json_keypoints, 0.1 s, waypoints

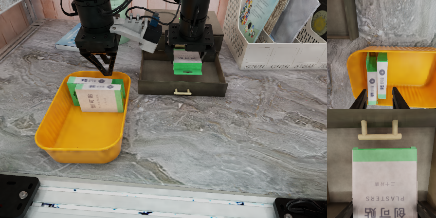R 367 -50 80, 25 1 -97, 7 -100 1, 71. L 238 119 131, 7 -5 -100, -99 -8 -6, 34. Camera -163 -16 397, 73 3 -69, 7 -100 3
{"right": {"points": [336.7, -51.3, 195.9, 364.3, -4.7, 79.5, 370.2, -95.7, 80.2]}, "left": {"points": [230.1, 124.8, 250.3, 211.0, 117.0, 129.0, 265.0, 121.3, 132.4]}}

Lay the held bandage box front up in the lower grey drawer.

{"right": {"points": [348.7, -66.7, 189.3, 383.5, -31.3, 71.6, 389.0, -118.4, 79.6]}, "left": {"points": [230.5, 124.9, 250.3, 210.8, 117.0, 129.1, 265.2, 121.2, 132.3]}}
